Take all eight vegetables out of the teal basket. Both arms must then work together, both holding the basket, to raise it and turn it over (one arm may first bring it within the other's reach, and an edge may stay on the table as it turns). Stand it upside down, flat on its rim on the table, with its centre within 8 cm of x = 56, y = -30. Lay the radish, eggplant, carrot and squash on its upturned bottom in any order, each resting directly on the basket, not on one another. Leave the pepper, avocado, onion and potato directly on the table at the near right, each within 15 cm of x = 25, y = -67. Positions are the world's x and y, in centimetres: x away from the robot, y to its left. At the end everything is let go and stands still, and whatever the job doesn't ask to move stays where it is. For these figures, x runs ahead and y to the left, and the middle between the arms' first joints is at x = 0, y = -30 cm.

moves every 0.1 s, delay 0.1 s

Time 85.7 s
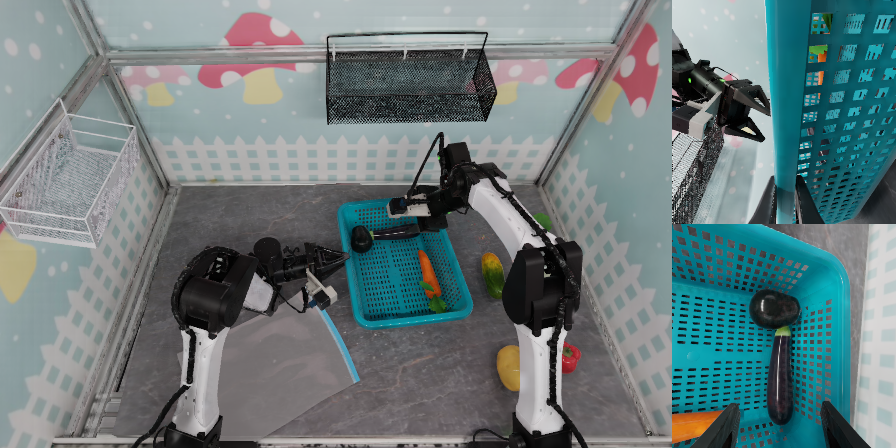C551 R537687403446580524484462591059 L503696381597500523500600499013

R499532517491503498500
R499539516488503498500
R499540513489504498500
R499537510490504498500
R501525504492504498500
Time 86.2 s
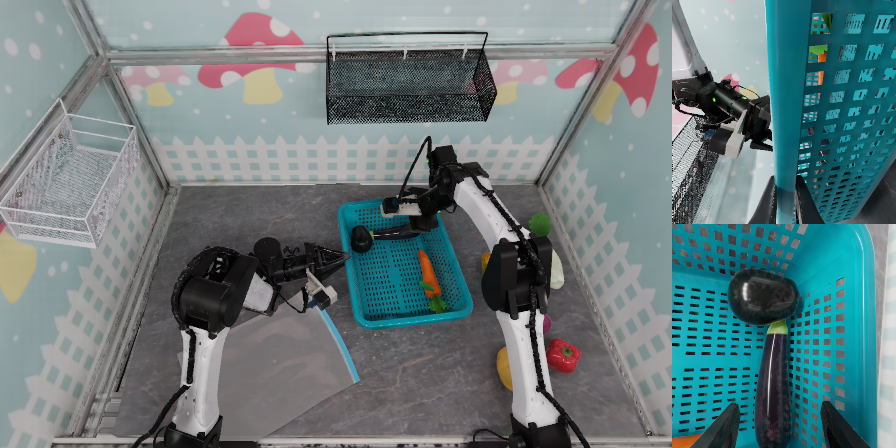C551 R535702411447583517484471594059 L503696381597500523500600499013

R499520504495503499500
R499518502497503499500
R499519503498502499500
R499517503
R500519503498502499500
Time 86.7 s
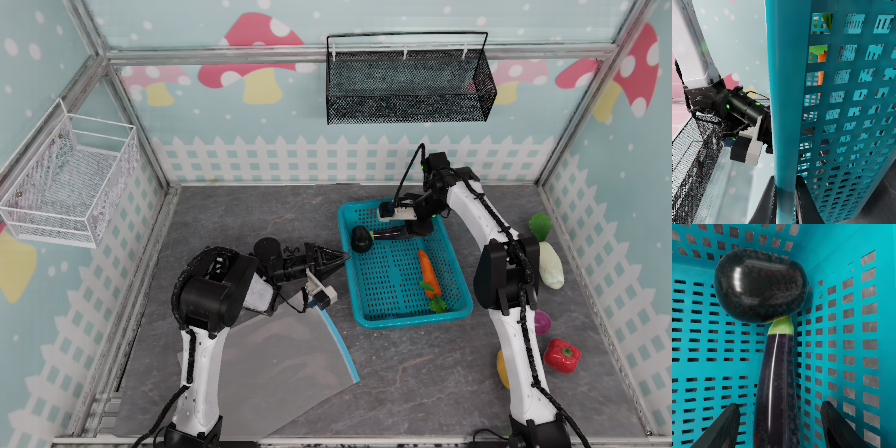C551 R534708413448584515485474595059 L503696381597500523500600499013

R500517503499503499500
R500516504
R500517505
R501513506
R502514507
